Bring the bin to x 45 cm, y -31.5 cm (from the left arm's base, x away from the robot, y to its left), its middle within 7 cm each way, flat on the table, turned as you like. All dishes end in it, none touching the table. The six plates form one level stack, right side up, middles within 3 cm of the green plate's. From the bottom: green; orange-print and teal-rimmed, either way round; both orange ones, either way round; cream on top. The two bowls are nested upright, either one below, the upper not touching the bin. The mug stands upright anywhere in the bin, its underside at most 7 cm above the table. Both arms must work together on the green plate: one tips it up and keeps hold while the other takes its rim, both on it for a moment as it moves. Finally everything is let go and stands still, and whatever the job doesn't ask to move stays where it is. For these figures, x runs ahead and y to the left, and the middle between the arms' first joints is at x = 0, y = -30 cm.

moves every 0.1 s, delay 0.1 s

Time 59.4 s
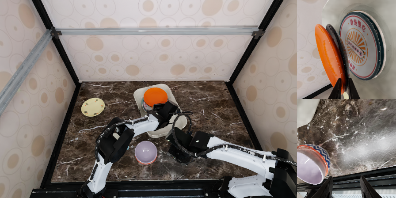C551 R531696318473595515582531452044 L516695392492554584505584446012

L506528503
L506523504
L504525503
L502527501
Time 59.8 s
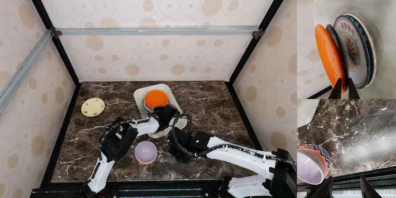C551 R531696318473595515582531452044 L518702393494554584504584446012

L501527500
L500522500498501501514
L500518501498501500508
L500514498498501500516
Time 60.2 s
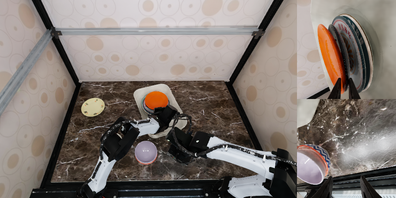C551 R531696318473595515582531452044 L518703394494552585505585448018

L498517492495501503508
L497516485494501504514
L497515480492502504509
L496508473492502504500
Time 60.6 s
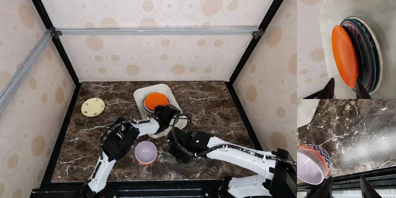C551 R531696318473595515582531452044 L519701395494549587508587451033

L498504465491503504500
L487501467490500504492
L474501472489498503492
L466506479488496503495
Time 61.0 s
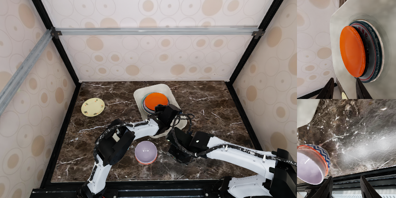C551 R531696318473595515582531452044 L519692390496546588511588454032

R493499500 L458512482487494504500
R487499499 L452516486486493504500
R481498499 L447520486486493504500
R486502500 L460525486486496505500
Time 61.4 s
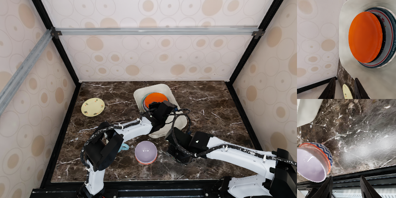C551 R529694317471594515582533453044 L509683388492547588518588455030

R484504500 L462528487486496504500
R480504500 L461531488486496504500
R474502499 L453533487485495504500
R481503500 L462533488485497504500
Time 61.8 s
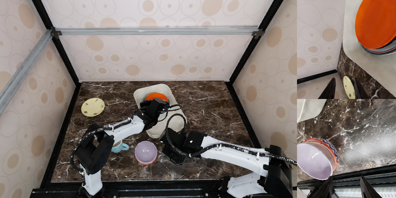C551 R524694317471595515582533453044 L499680388486547587522587456030

R485504500 L465533489486498502500
R487504500 L465536489486498502500
R483504500 L458540488485497502500
R487505500 L468536490487498502500
